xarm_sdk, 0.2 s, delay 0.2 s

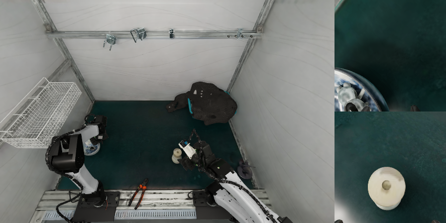R 186 -156 142, 51 49 -71, 69 -72 1, 79. L 336 411 47, 19 49 -85, 69 -68 -24, 39. Camera -129 -54 883, 65 -1 -76, -1 -100 0
right.set_servo_cartesian([186.1, -155.6, 141.5, 179.5, -45.0, 44.3])
right.set_gripper_position(726)
left.set_servo_cartesian([336.0, 411.1, 46.7, -164.3, -27.6, 37.9])
left.set_gripper_position(361)

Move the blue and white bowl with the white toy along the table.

right.set_servo_cartesian([186.0, -155.8, 141.4, 179.5, -45.0, 44.3])
left.set_servo_cartesian([336.1, 411.9, 47.2, -164.2, -27.8, 37.8])
left.set_gripper_position(0)
